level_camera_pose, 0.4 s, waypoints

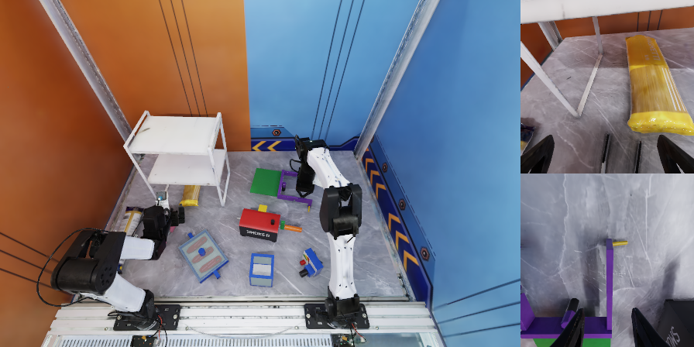R 174 773 555, 0 100 0, -20 0 -98, 43. L -382 808 502, -17 41 90, 98 14 13, 97. Camera 879, 0 76 64, 100 1 0
R543693389500600500480500402043 L404702376483541590598514513097

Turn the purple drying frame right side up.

R544698389500600501480501402042
